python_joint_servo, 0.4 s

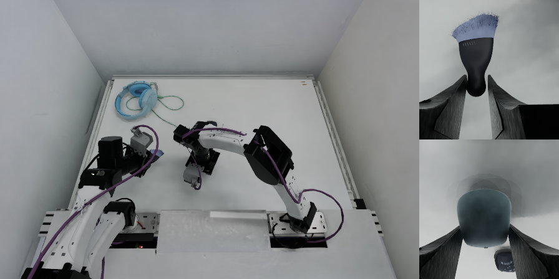R joints 55 128 97 -63 0 -101, 255 23 31, -5 -5 -100, 37 93 -7, 57. L joints -3 40 26 -34 19 21, 204 255 111, 62 -35 -71, -50 -86 -2, 25. Camera -110 13 856, 49 0 -87, 0 -100 0
right.servo_j([0.961, 2.234, 1.698, -1.097, -0.007, -1.767])
right.gripper.move(0.057)
left.servo_j([-0.049, 0.693, 0.457, -0.599, 0.325, 0.369])
left.gripper.move(0.025)

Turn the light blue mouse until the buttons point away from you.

right.servo_j([0.995, 2.176, 1.548, -0.917, 0.101, -2.047])
right.gripper.move(0.023)
left.gripper.move(0.000)
